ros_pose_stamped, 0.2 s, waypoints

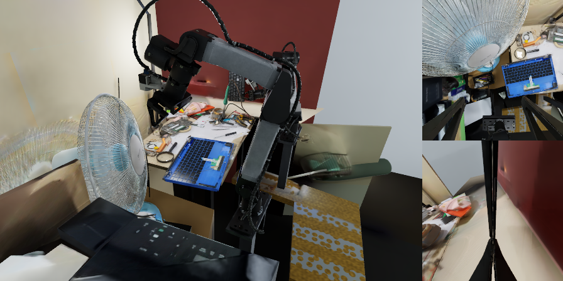R 371 -567 67, 96 9 -26, 4 -98 -20, 4. L 280 353 305, 46 -1 -89, 1 -100 1, 92. Camera -159 897 606, 40 -77 -49, -89 -46 0
right_pose: {position: {x: 0.3710, y: -0.5666, z: 0.0668}, orientation: {x: -0.792, y: 0.046, z: -0.602, w: 0.094}}
right_gripper: {position: 0.0040}
left_pose: {position: {x: 0.2797, y: 0.3533, z: 0.3046}, orientation: {x: 0.971, y: 0.006, z: 0.239, w: 0.005}}
left_gripper: {position: 0.0924}

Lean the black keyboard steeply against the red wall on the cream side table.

right_pose: {position: {x: 0.3713, y: -0.5693, z: 0.0641}, orientation: {x: -0.793, y: 0.047, z: -0.601, w: 0.093}}
right_gripper: {position: 0.0000}
left_pose: {position: {x: 0.2795, y: 0.3534, z: 0.3047}, orientation: {x: 0.971, y: 0.006, z: 0.239, w: 0.005}}
left_gripper: {position: 0.0932}
